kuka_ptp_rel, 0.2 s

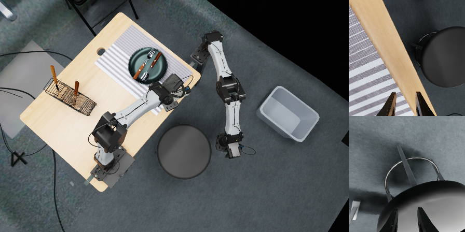R joints 141 170 130 -44 10 -65, -399 -45 466, 2 21 -98, -43 88 18, 28. L joints -95 118 90 -52 6 20, -53 -26 703, -12 -15 -98, -90 43 4, 28. Camera -208 137 1712, 10 -12 -99, -77 -64 0

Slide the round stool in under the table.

R: GRIP(28.1)
L: PTP_REL {A1 -3.53, A2 -0.76, A3 -2.19, A4 0.84, A5 0.47, A6 0.39}
